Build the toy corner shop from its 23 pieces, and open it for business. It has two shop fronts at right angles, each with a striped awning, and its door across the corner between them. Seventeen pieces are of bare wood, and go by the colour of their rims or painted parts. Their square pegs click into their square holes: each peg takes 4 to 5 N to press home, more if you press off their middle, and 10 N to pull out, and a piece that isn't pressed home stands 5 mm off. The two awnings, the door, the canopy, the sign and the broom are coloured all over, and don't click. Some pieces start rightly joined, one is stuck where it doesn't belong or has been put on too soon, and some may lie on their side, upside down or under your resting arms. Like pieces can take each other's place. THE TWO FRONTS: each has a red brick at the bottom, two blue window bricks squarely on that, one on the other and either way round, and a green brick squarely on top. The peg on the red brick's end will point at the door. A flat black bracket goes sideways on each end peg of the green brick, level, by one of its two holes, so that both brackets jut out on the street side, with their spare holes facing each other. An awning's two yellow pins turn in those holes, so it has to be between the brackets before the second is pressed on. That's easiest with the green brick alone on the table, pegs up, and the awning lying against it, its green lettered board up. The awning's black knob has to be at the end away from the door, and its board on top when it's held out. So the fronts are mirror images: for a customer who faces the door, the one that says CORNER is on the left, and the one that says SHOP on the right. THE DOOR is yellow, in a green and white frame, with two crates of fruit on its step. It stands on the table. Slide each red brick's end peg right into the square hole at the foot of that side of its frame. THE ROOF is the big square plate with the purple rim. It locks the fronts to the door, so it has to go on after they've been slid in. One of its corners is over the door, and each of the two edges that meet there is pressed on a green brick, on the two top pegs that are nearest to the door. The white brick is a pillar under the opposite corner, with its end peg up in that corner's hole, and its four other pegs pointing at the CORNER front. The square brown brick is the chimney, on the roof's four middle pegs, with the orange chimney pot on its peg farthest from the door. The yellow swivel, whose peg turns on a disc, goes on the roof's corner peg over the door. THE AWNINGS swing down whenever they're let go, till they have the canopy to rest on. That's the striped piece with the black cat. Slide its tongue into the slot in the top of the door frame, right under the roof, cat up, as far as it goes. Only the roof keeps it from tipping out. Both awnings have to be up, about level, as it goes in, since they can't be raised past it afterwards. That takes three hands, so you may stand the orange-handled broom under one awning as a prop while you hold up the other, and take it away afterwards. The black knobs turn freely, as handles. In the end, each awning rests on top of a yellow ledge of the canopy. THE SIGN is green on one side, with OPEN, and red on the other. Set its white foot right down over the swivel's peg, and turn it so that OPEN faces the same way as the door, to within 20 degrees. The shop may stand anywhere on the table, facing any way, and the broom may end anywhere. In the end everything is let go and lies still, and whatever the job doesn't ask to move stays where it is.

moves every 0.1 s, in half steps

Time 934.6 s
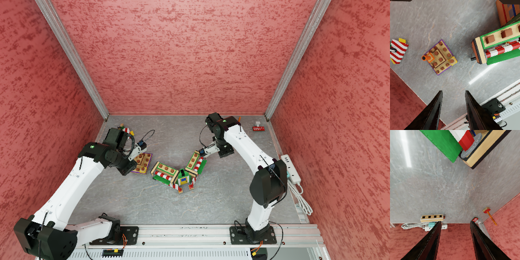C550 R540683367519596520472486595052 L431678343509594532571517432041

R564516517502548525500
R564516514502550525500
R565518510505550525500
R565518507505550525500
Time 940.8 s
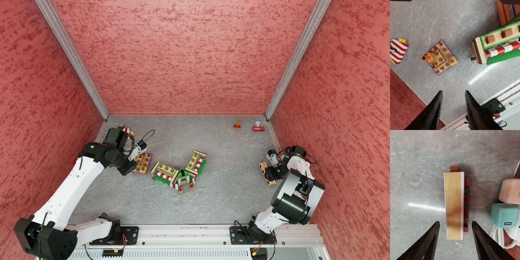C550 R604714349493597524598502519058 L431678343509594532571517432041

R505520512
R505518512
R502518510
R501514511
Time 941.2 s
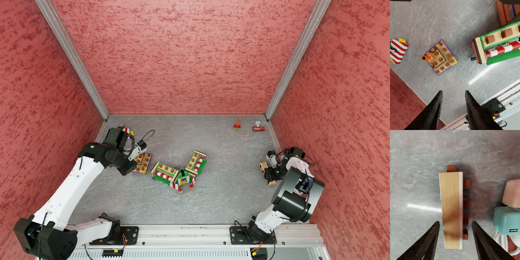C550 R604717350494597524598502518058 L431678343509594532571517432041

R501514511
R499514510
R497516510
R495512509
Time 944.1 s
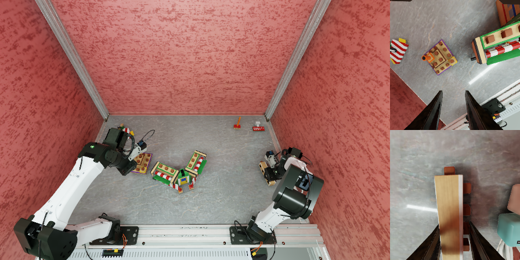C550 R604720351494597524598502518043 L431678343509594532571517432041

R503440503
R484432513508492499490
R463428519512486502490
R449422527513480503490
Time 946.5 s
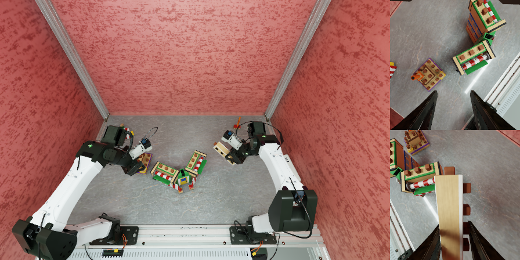C550 R542681360448581528557509582043 L444672343536588530560503420061

R417424465522466521490 L569454492507532467507
R420424465520466522490 L567454491508532468500
R421422458520466522490 L567452488510534466506
R422422453519466524490 L566450487510534466506
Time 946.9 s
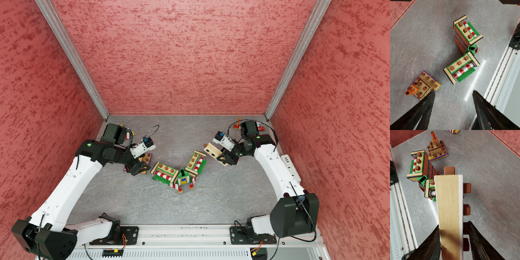C550 R530675355439576522543509590043 L452667342551582527549497413070

R426424451519466524490 L564448486510534466500
R428424445519466524490 L562446484511534465506
R431424442518466525490 L562444482511534465506
R432424441518466525490 L559442482511532465500
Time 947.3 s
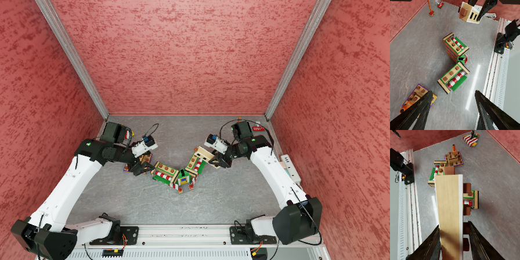C550 R519669348431571514528508596043 L459661340565573522537495407076

R435424438518464525490 L559438479511534465500
R436426433517464527490 L558436478512534463500
R443430434515466526490 L555440475511534465500
R446440434515468526490 L556436471512536463500
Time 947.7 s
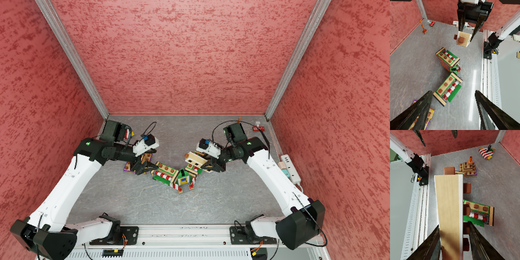C550 R509664339424565504511508599043 L465654337577562516525494403076

R449450439515472526490 L555434468514536462500
R457458451515478523490 L547440472513532466500
R467478470512486520490 L547452472513530469500
R475490487508492515490 L546460473510526472500
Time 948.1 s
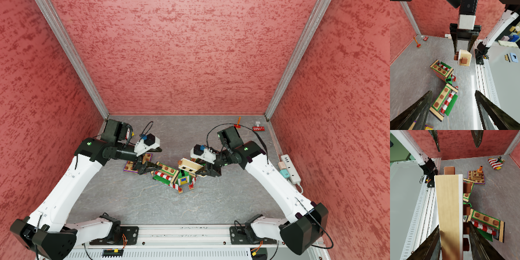C550 R503662332421561498501505600043 L471648335586551508512496401076

R480498493507496514490 L545468475510524475500
R484490497507496514490 L535478477507520480500
R490486499508498512490 L528488482503514484500
R493480499508498512490 L523492485502510488500
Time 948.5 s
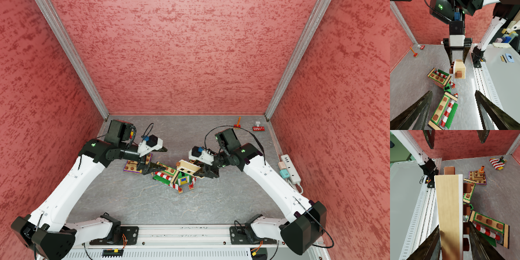C550 R501664332420561497500505600043 L476647333589545504505499400076

R494480498508498512490 L522498487501508490500
R495482496507498511490 L522500487501506493500
R495482496508496509490 L520502488501504493500
R497480495508496509490 L516500487501504493500
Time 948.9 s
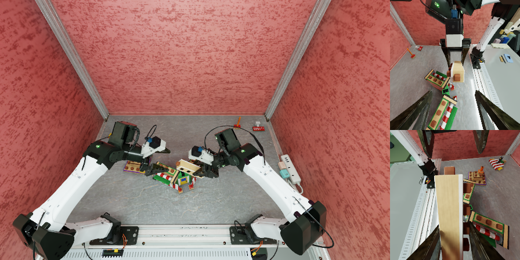C550 R501664332420560497501505600043 L478648333590544502503499400076

R497480495508496509490 L510496491502502494500
R498480496508496509490 L506492492502502494500
R498480496508496509490 L505492491502502494500
R498480496508496509490 L503494490
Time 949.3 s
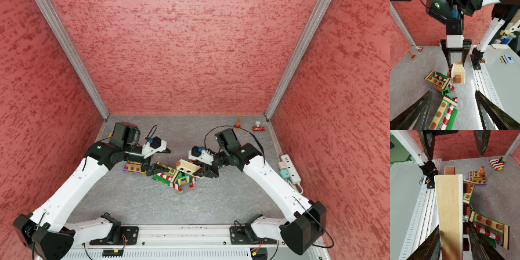C550 R501664332420560497501505600043 L479649333590543502503499400077

R498480496508496509490 L505494488
R497480495508498509490 L503492490
R497480495508498509490 L503492490
R498482496508498509490 L505494488
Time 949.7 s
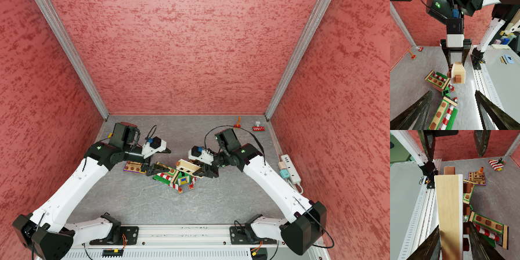C550 R501663332420560498500504600043 L479648333590542503503499400077

R498484496506496508490 L505494488
R498486496505496509490 L505494488
R498486496505498509490 L505494488
R498486496505498509490 L505494488
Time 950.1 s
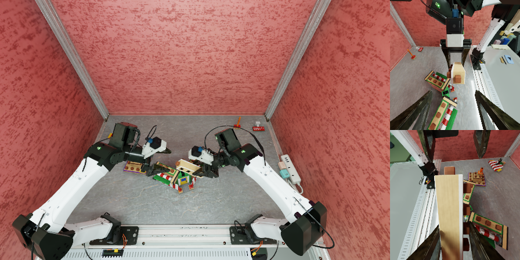C550 R501664332420560498500504600043 L479648333591542502503499400077

R498486496506498508490 L502494491
R498482496506498508490 L501496493
R498482496506498508490 L501496493
R499482494506498508490 L502496494
R498482496506498508490 L501496493
R498482496506498508490 L501496493
R498482496506498508490 L501496493
R498482496506498508490 L501496493
R498482496506498508490 L501496493
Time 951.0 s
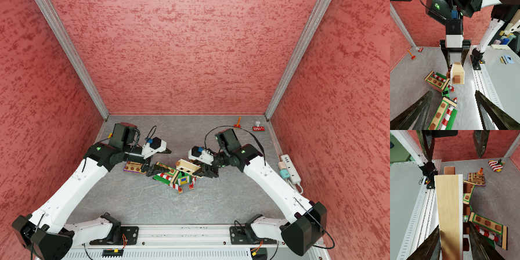C550 R501663332419559499500503600043 L479648332591542502503499400077

R499486494505498507490 L502496494
R498490496501498506490 L502496494
L503498497
L504498495
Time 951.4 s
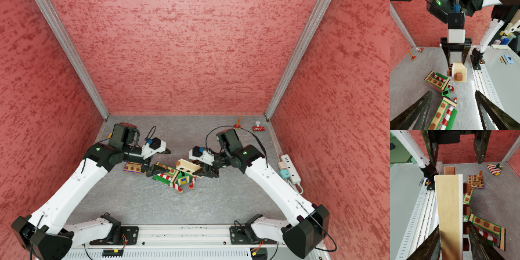C550 R500661331418557499499501600043 L479648332591542503503500400077

L504498495
L504496495
L503496497
L503498497
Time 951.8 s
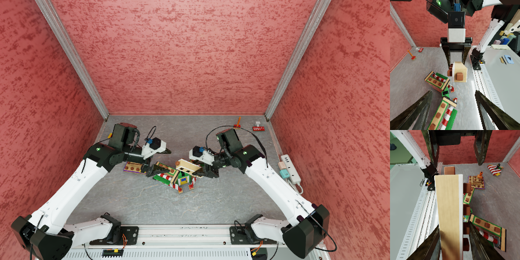C550 R500661331418557498499501600043 L479648332591542503503500400077

L501496496
R502504501 L501496496
R502504501 L503498497
R500504500 L503496497
R500504500 L512498495500504500500
R500504500 L524498494500504503500
R502504501 L529498493
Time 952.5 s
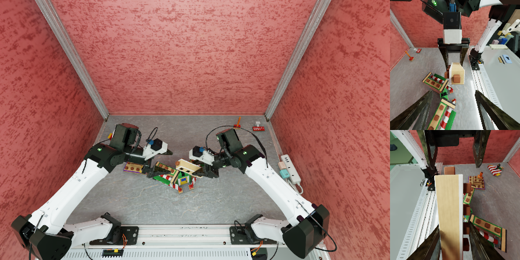C550 R500661331417556498499502600043 L481648330591542500500499400077

R502504501 L530500502502502504500
R502504501 L525502510
R500504500 L524504515
R500504500 L522504518
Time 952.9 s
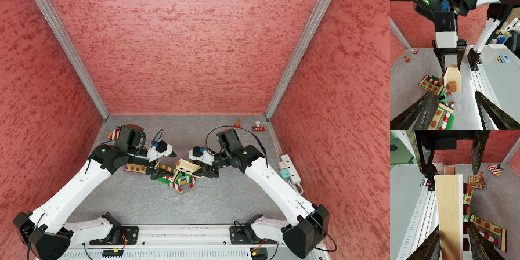C550 R500661331417556498499502600043 L484648329590543498498500400077

R502504501 L520506517
L520510517
L521512515
L521516515499496504500
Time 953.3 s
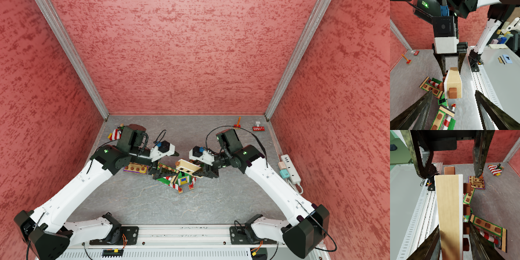C550 R500661331417556498499502600043 L487648329591542499498501400077

L521520515499496504500
L518520515497496503500
L518520515497496503500
L520518514497496503500
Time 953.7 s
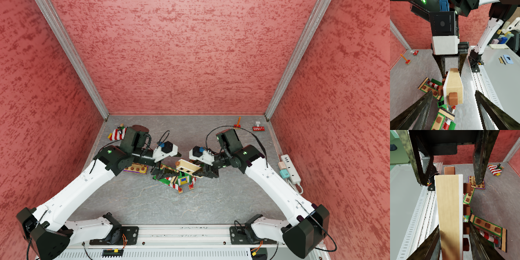C550 R500661331417556498499502600043 L489649329591542499498501400077

L521518515
L515518513
L511516515499496504500
L507514514499496504500
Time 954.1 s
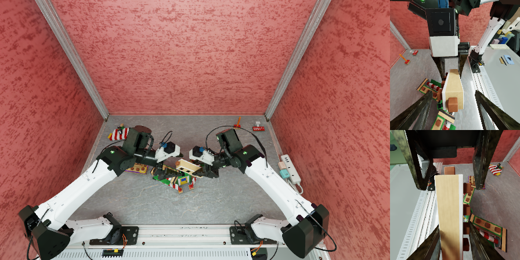C550 R500661331418556498499502600043 L491650329590543499499500400077

L507512514
L505510512
L505510512
L507510511
L507510511
L507510511
L507510511
L505510512
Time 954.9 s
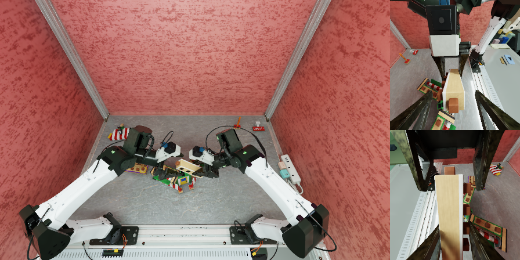C550 R500661331418556498499502600043 L491651330590543499499500400077

L504508511
L502504507
L502500504
L502500504
L502500504
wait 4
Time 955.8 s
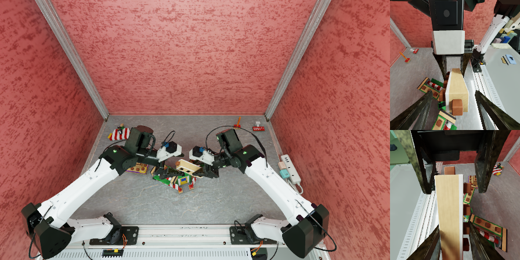C550 R500661331418557498499502600043 L491652331590544500500500400077

hold
L500498500500500500460
L500498500501500498460
L500498500501500498471
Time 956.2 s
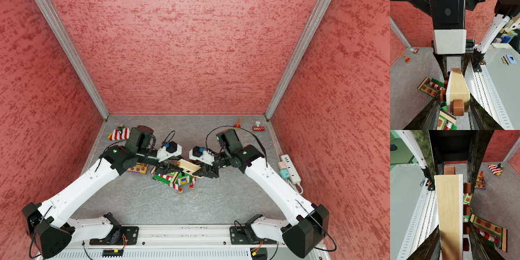C550 R500661331418557498499502600043 L491652331590544500500500400043

L500498500501500498487
L500498500501500498487
L500498500501500498488
hold
hold
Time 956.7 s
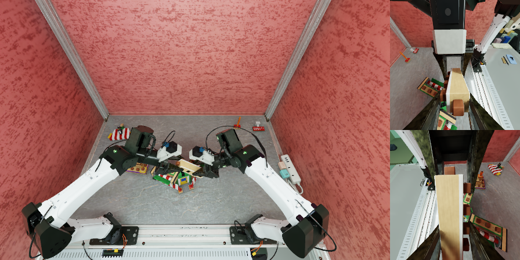C550 R500662331418557498499502600043 L491652331590544500500500400043

hold
hold
hold
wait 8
R499498502503500500527
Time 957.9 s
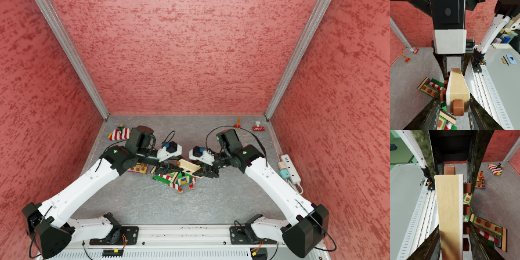C550 R500662331418557498499502600046 L491652331590544500500500400043

R499498502503500500527
R499498502502500501519
hold
hold
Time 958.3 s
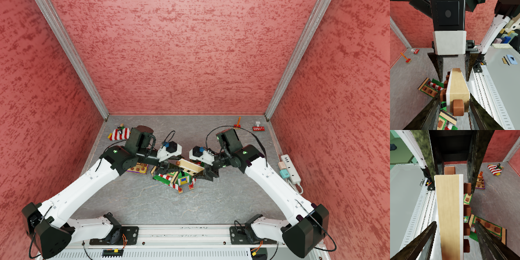C550 R500661331418557498499502600068 L492652331590543500500501400043

hold
R523484501 L473488498
R544470500 L446474499
R545466499 L446472496
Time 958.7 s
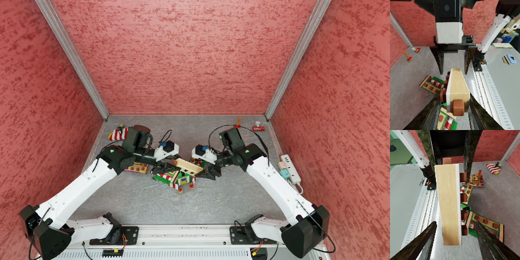C550 R504660333418557500501503600068 L487651332590544502502500400043

R551468501502502491500 L445468504489492504490
R556482505501506480500 L450476507478482508490
R553504515499516470500 L448488519468472510490
R548530527498524459500 L451498524463466511490
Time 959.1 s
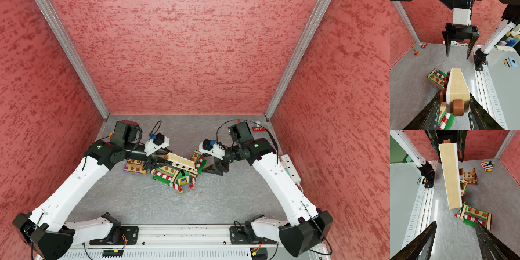C550 R511656335421561505507500600068 L479647335588547509513494401043

R543550533497530453500 L454508527459462512490
R541552542498534452500 L456512531457458514490
R540546546502538454500 L455516533459456512490
R542538550506540455500 L455520535457454511490
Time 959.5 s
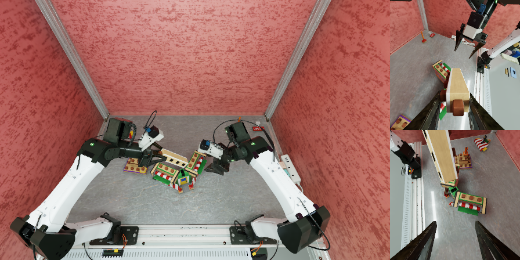C550 R515664340436576514520499598068 L473647339583553517532480408043

R543532554509544458500 L455524535457452511490
R544526560515546460500 L455522535457452511490
R544522563518546463500 L452522536458452509490
R543520564519546464500 L451524534458450509490
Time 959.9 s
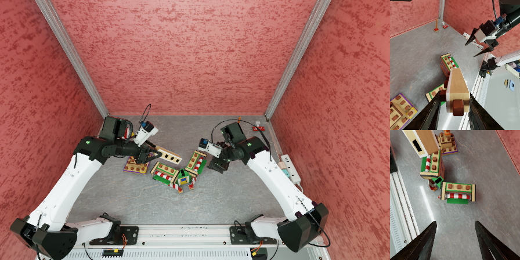C550 R520668346454585527537490592068 L466650344576560526553467422043

R541528560518544468500 L449526533460450508490
R539536553519542471500 L449526530460450508490
R532544540514532477500 L447524529461450506490
R524544528510522485500 L447524529461448506490
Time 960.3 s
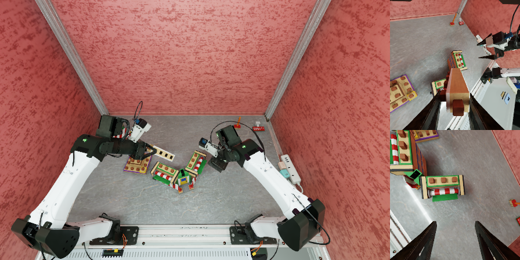C550 R524675351470588538549481585068 L459652348567567533570457443043

R515524523510514491500 L445526525464448506490
R510508519509508495500 L444526524464448506490
R507494516509506495500 L442526522465446505490
R505494512508504496500 L442526522465446505490
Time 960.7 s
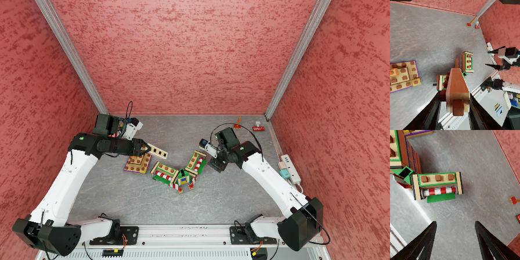C550 R525677353472587540551479583068 L451655351557573538582452468043

R508496509507504495500 L442526519466446503490
R506496508507504495500 L442526517466446503490
R508496506507504495500 L439526514466446503490
R508498506504504495500 L439526514466444503490
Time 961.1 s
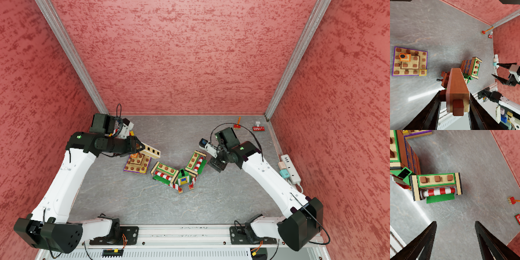C550 R525677353472587540552478583068 L443658353547579541587450496043

R508498506504504495500 L439526511468444504490
R509498505504504495500 L438526508469444503490
R509498505504504495500 L436526504469444503490
R509498505504504495500 L435526503471442504490
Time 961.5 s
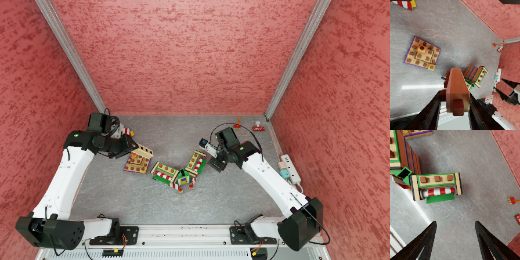C550 R525677353472587540552478583068 L435661355535584542584452525043

R509498505504504495500 L435526503471442504490
R509498505504504495500 L435526500471442504490
R506498505504504495500 L434526497472442503490
R505498504 L434528495472442503490
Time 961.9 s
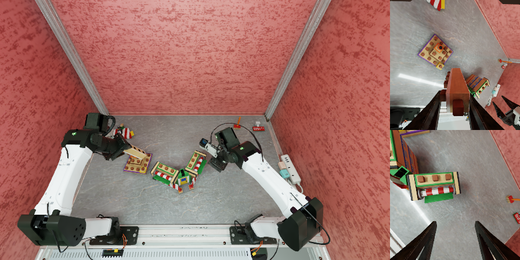C550 R526677354474587542552477582068 L427664355524588541574456551043

L434528492472442505490
L434528489472442505490
L433528486472440505490
L432526485472440505490
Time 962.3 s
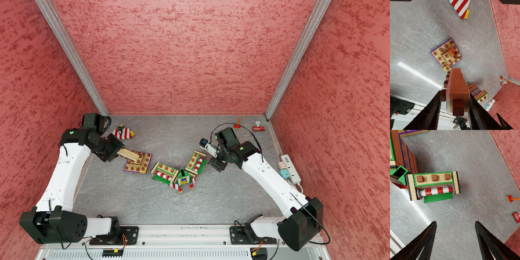C550 R526677354474587542553476582068 L418667354514592537558462572043

L432526482474440507490
L431528479474440507490
L432528475474440507490
L433530471472440508490
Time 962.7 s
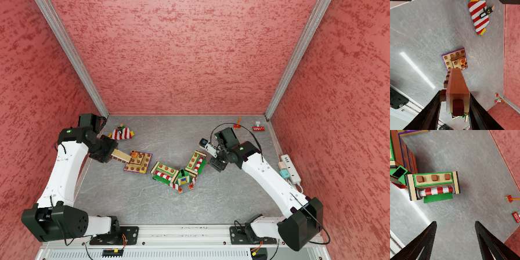C550 R526677354475587542553476582068 L410670353503595532536469588043

L435532469472440508490
L434532466472440508490
L434534461471440510490
L434534458471440510490
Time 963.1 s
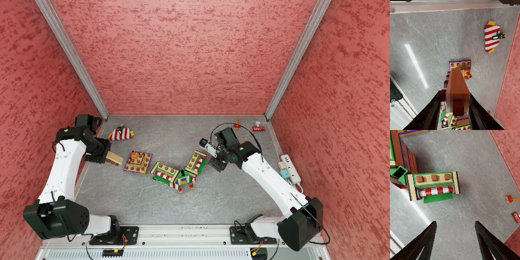C550 R526677354475587542553476582068 L402672351494596525511475596043

L436538455468440510490
L437540450468440510490
L438544446465440510490
L439544442464442512490
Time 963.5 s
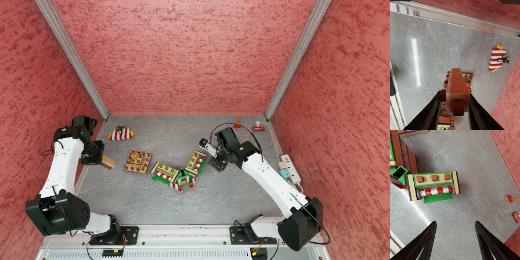C550 R526677354475587542553476582068 L393676348485598516485482597043

L442548439463442511490
L446548437463444511490
L461540444467458509490
L469538446468466507490
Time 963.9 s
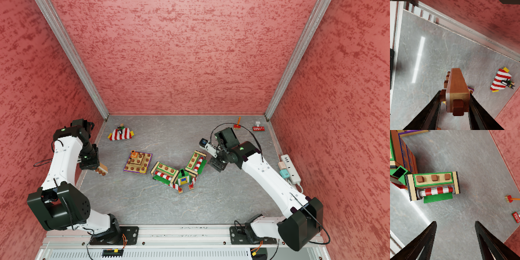C550 R526677354475587542553476582068 L387681344481598504463489592043

L475538448471472507490
L475540448469474506490
L477534455471478507490
L481530463475486505490
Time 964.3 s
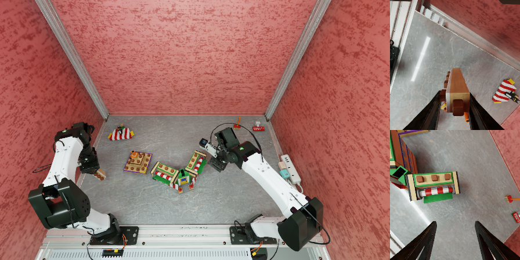C550 R526677354475587542553476582068 L385685341480598496453494588043

L486528467478490505490
L487530469479492503490
L489530470479494503490
L487530471481494505490
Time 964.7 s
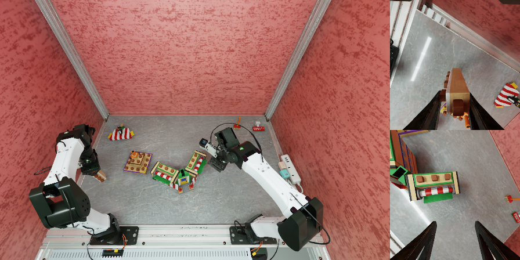C550 R526677354475587542553476582068 L384688340480598495452495587043

L489526473481496505490
L489520473481496505490
L489514473482496503490
L489512473482496503490
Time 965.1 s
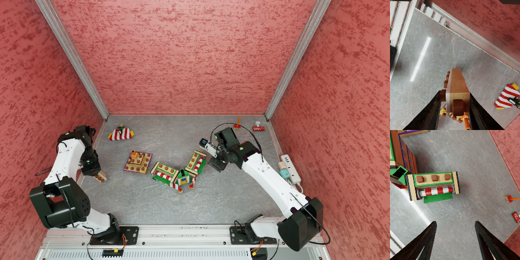C550 R526677354474587542553476582068 L384689341479598495451494587043

L490512471479496503490
L492512470479496503490
L492512470479496503490
L492512470479496503490
L492512470479496503490
L492512470479498503490
L492512470479498503490
L492512470479498503490
L492512470479498503490
L492512470480498502490
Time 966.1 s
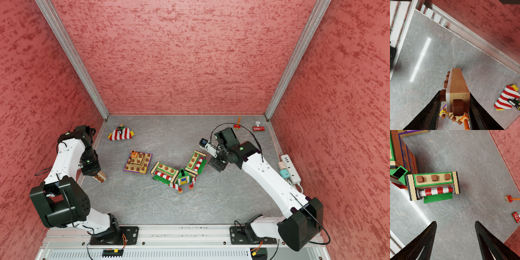C550 R526677354474587542553476582068 L383690340478597494451495587043

L496510471482498500490
L498506475484498500490
L499502479487498500490
L500502482489498501490
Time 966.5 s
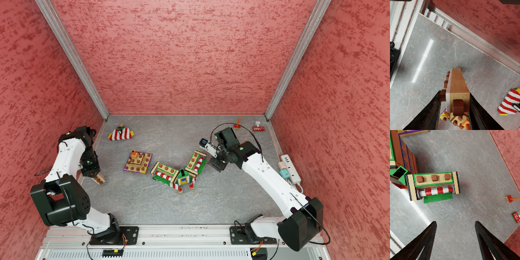C550 R526677354474587542553476582068 L383691339478597491450497587043

L500502482490498499490
L500502482490498499490
L501502483490498499490
L501502483490498499490
L501502483490498499490
L501502483490500499490
L501502483490500499490
L500500484493500499490
